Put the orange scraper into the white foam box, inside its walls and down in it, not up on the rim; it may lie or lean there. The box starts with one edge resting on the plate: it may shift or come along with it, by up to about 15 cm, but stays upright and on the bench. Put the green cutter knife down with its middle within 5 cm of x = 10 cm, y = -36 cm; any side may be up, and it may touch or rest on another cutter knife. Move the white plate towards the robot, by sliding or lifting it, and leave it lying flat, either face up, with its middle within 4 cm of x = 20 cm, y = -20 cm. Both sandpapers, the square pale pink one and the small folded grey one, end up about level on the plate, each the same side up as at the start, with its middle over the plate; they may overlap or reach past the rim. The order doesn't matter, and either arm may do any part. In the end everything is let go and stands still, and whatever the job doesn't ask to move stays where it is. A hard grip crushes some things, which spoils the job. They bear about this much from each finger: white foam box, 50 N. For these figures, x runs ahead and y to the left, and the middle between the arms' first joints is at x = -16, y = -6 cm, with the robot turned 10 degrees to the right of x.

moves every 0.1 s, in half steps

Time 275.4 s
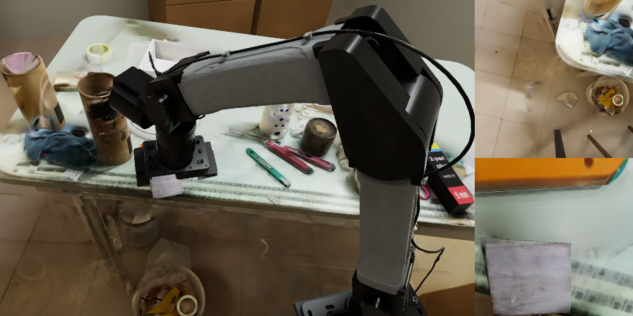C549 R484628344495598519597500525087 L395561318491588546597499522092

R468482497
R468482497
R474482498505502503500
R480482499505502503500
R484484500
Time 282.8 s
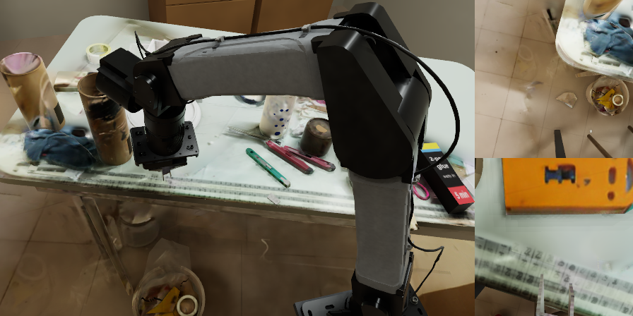C549 R480622349492597521595502530017 L395561318491588546597498522092

R500516580500482498500
R499526578498480498500
R494532572497476497500
R481528574496474499500
R476526579496472499500
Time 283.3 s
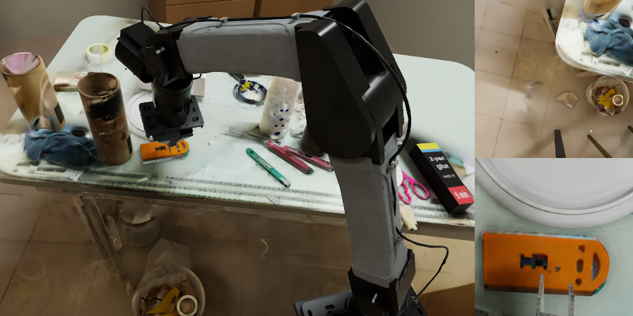C549 R479623366490597523593501537017 L395561318491588546597498522092

R472524578496474499500
R467524574496472499500
R464524570496474499500
R473524545494478499500
R475532537496480501500
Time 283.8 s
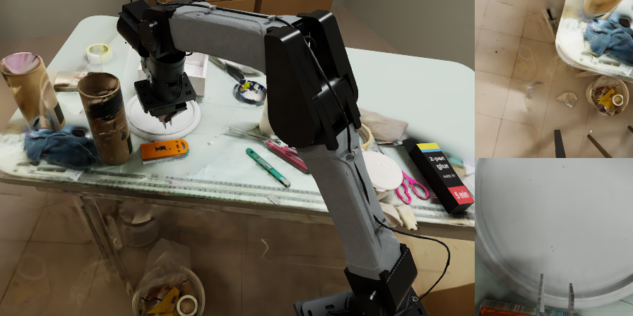C549 R474623381488597523588499548017 L395561318491588546597498522092

R476538533496480501500
R475542535494480501500
R481544529492482498500
R482542523494484501500
R486536515496486501500
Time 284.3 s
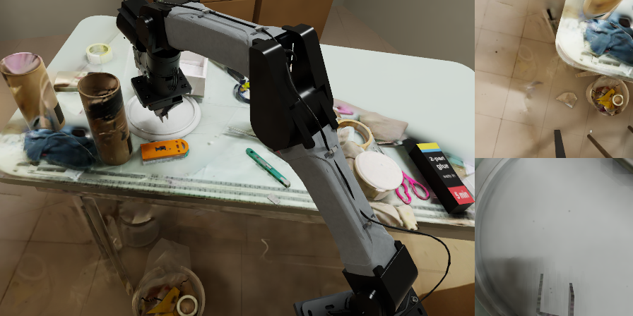C549 R471626388487597522584499554017 L395561318491588546597498522092

R488534509494488501500
R490538510494490501500
R492544508494490501500
R494548509494490501500
R492544508494490501500
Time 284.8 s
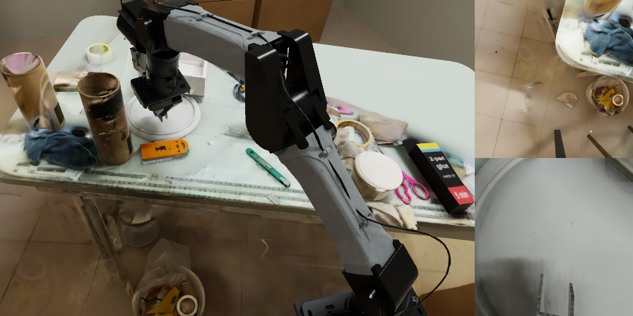C549 R470628389487597522582498558017 L395561318491588546597498522092

R490538508494492501540
R491532504495492503540
R494530499494494501540
R497532497494494501525
R497530497494496501513
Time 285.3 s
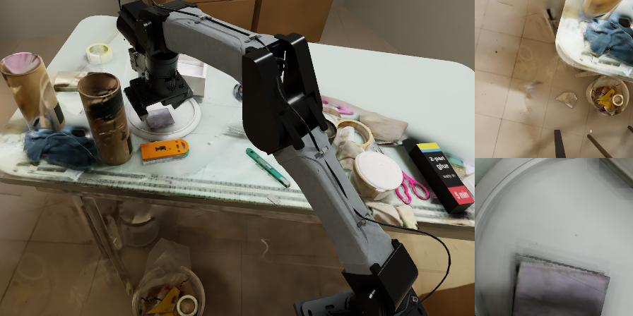C549 R469629390486597521580499559079 L395561318491588546597498522092

R498528498494496501500
R498522500
R498512500
R498502502
R498496502
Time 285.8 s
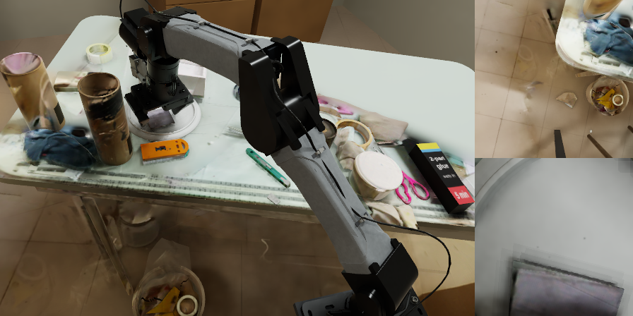C549 R469633390485597518580500561080 L395561318491588546597498522092

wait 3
R500490500500496502500
R500480500499490504500
R503466497500476508500
R506450493499466514500
R509444486500456518500
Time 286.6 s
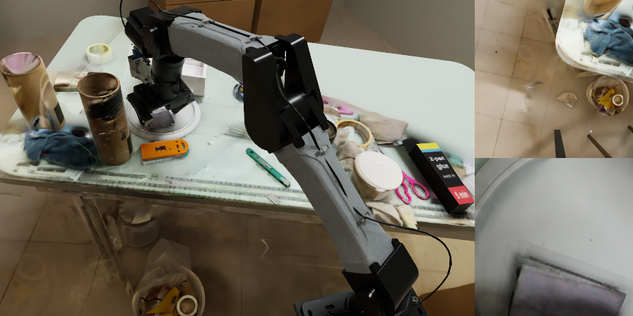C549 R470632390480597515572504569080 L395561318491588546597498522092

R513436480501452521500
R512436474505448524494
R509438469506446526494
R510448463508444528494
R511456461508444528500
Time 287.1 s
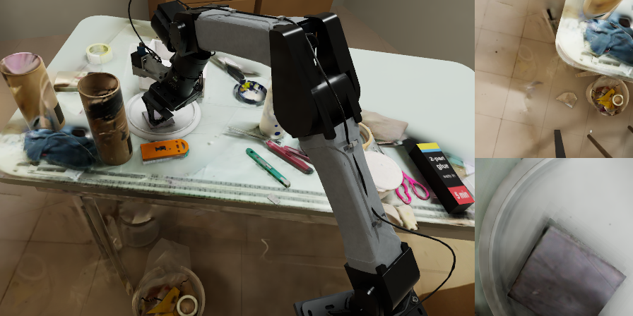C549 R473628387464593508548512587073 L395561318491588546597498522092

R512460458508446527500
R510460457512446529500
R506458454513446532500
R505456452515446532500
R503458449517448533495
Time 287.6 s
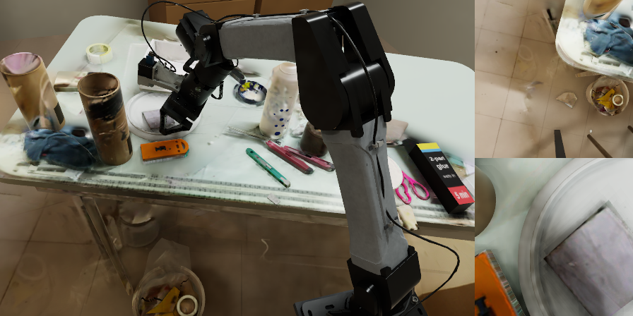C549 R476628382449586500521512597072 L395561318491588546597498522092

R502460447517450535495
R504460446519452535500
R506460448519456533500
R505460458514466528500
R505460462513470524500
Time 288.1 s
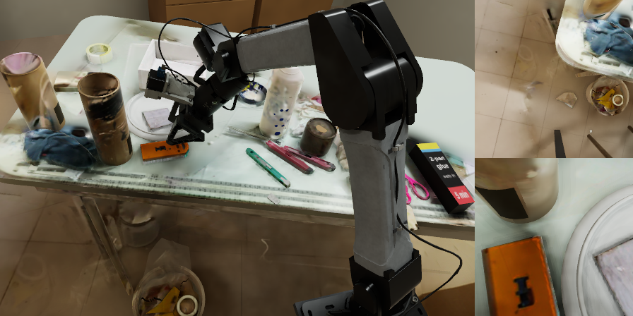C549 R478627374435576492491503600068 L395561318491588546597498522092

R504462466512476521500
R506464466512478521500
R505464468512480521500
R504464474509484516500
R504466474507486516500
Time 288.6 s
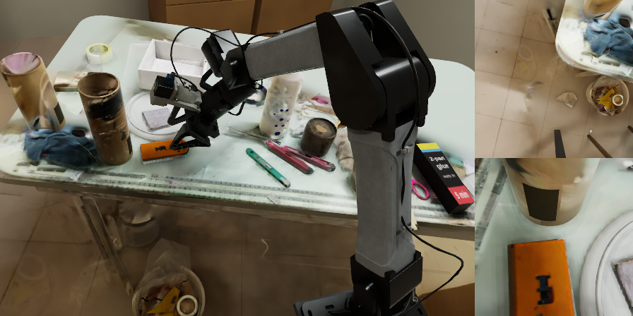C549 R479626371429570489480495598068 L395561318491588546597498522092

R504466474509486516500
R505468477505488513500
R504468481504492509500
R501468486502496509500
R501470486501496506500
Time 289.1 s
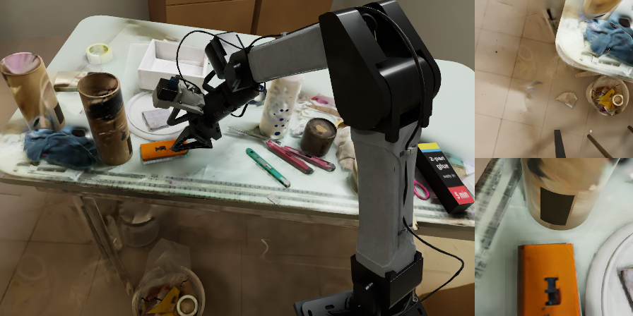C549 R479625369427567487476492597068 L395561318491588546597498522092

R501470486501498506500
R503472486501498506500
R503476488
R501486494
R501498496
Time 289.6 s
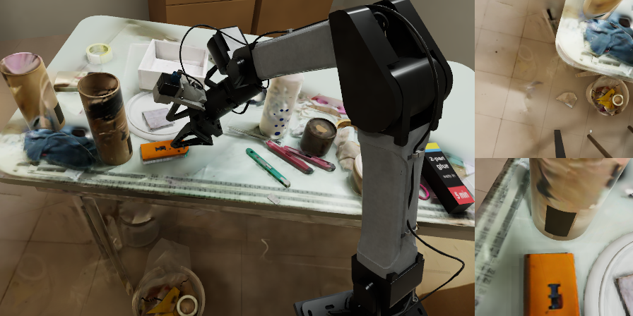C549 R479621368425565487475490596068 L395561318491588546597498522092

R503504497
R503504497
hold
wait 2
R490508498
R482516496
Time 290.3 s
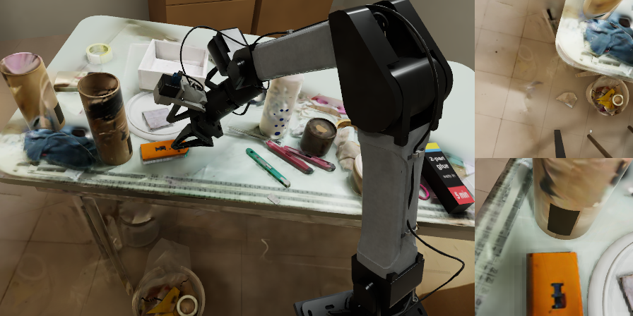C549 R479621368425565487475490596068 L395561318491588546597498522092

R469530493
R463542491498500498500
R468546487495498495500
R476562486492500492500
R483566494494502492500
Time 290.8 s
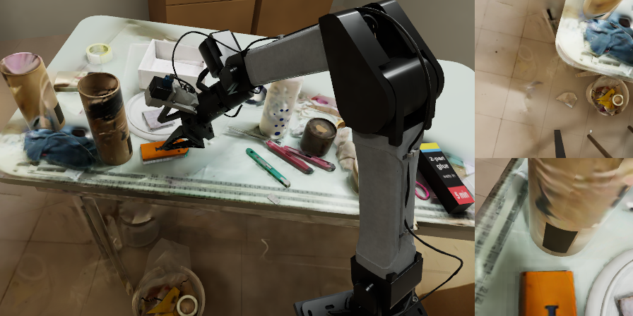C549 R474622368423563488475487596068 L395561318491588546597498522092

R485562494494502492500
R490562491492502490500
R494560492494502490500
R494560492494502492500
R495556493494500492500
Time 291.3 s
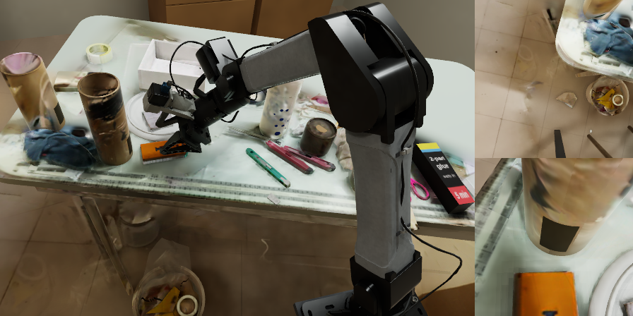C549 R473626368423563488475487596068 L395561318491588546597498522092

R495558493494500492500
R495558493494500492500
R495552493495500493500
R496548491495500493500
R496544491495500493500
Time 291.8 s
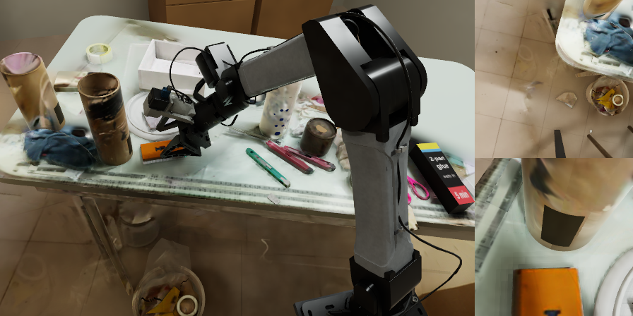C549 R474629368424563488475488596068 L395561318491588546597498522092

R495542493495500493500
R495542493495500493500
R495542493495500493500
R495534493495500493500
R497518497
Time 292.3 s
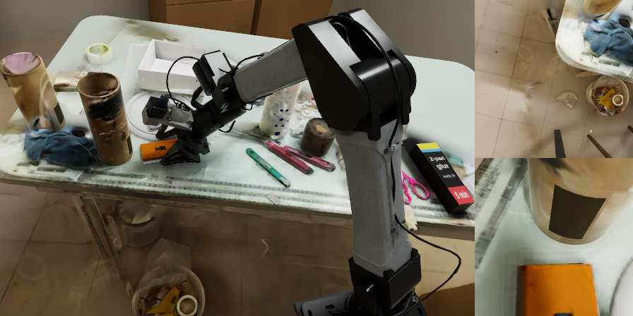C549 R473634367426565486474491596068 L395561318491588546597498522092

R498506502
hold
hold
hold
hold
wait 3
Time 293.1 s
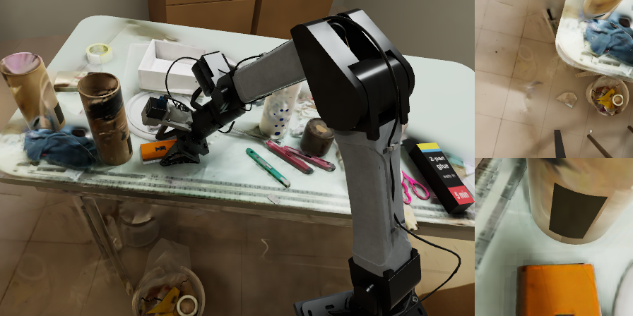C549 R473634367426565486474492596068 L395561318491588546597498522092

hold
R500502500500500500489
R500504498496498499489
R502504500493496496489
R502504500491494496494
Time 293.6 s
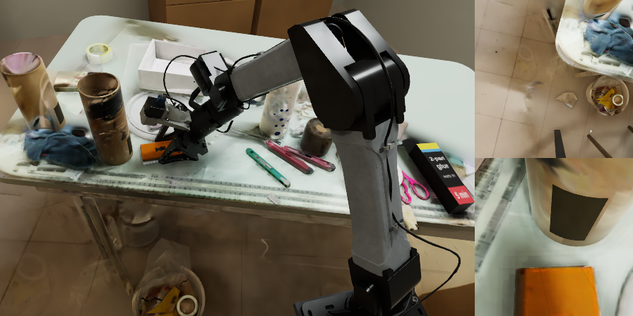C549 R473634366427566483474496596053 L395561318491588546597498522092

R503502503494496499482
R503502503500496500484
R506494501500498500487
R506488501500498500488
R506466501500500502488
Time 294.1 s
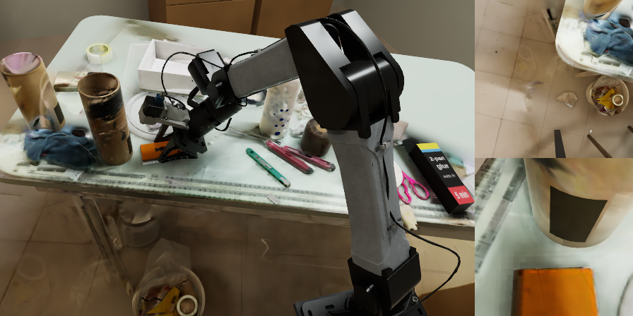C549 R472634366428567481472497596049 L395561318491588546597498522092

R506444501
R503424503
R503404507505500505490
R497406512508500508490
R492412517513500513490
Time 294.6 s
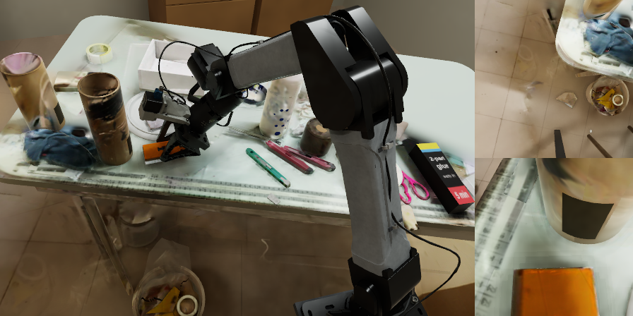C549 R474631365431569478472503596049 L395561318491588546597498522092

R493426513513498515490
R496436509509498512490
R496438507509498512490
R496438507509498512490
R496442507508498512490
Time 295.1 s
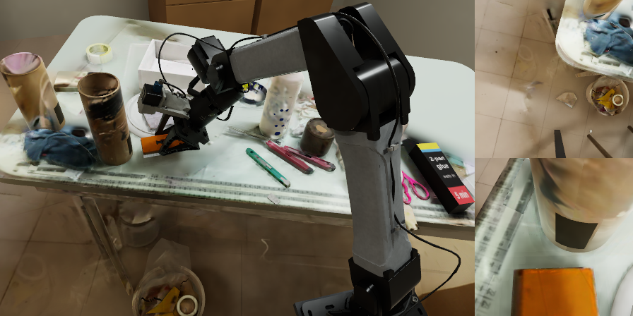C549 R473627366430568480472499596049 L395561318491588546597498522092

R495458503504498509490
R496478499501498506490
R500494498
hold
hold
